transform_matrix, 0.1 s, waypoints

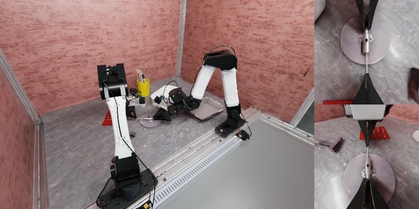R 289 4 27, 49 71 -51, 82 -57 0, 11. L 357 103 33, -27 -39 -88, -83 56 1, 1. Camera -270 375 561, 69 -47 -55, -57 -82 0
right matrix: 0.294 0.821 0.489 0.289 0.420 -0.571 0.706 0.004 0.859 -0.002 -0.512 0.027; gripper: 0.011
left matrix: -0.489 -0.830 -0.269 0.357 -0.731 0.558 -0.392 0.103 0.475 0.005 -0.880 0.033; gripper: 0.001

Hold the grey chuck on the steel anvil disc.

right matrix: 0.296 0.822 0.486 0.289 0.421 -0.570 0.706 0.004 0.857 -0.004 -0.515 0.027; gripper: 0.000
left matrix: -0.486 -0.802 -0.346 0.334 -0.681 0.596 -0.426 0.076 0.548 0.029 -0.836 0.036; gripper: 0.000
